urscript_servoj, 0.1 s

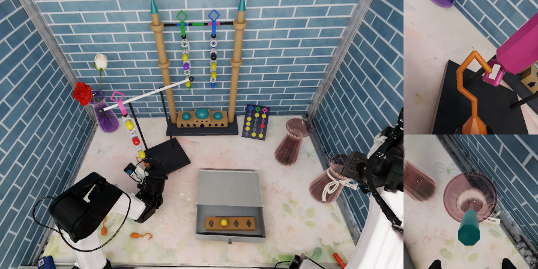R joints -36 64 85 -71 -3 -1, 223 -453 322, 54 -31 -78, -54 -84 -4, 49. L joints -32 107 31 51 -48 -57, 391 206 79, 91 31 -29, 42 -70 57, 17. Camera -89 -39 847, 65 3 -76, 1 -100 -3
servoj([-0.6205, 1.1249, 1.4775, -1.2471, -0.0581, -0.0120]) # right
rq_move(119) # right
servoj([-0.5648, 1.8724, 0.5386, 0.8871, -0.8456, -0.9869]) # left
rq_move(207) # left

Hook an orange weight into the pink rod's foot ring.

rq_move(118) # right
servoj([-0.5448, 1.8846, 0.5541, 0.8882, -0.8356, -0.9791]) # left
rq_move(226) # left
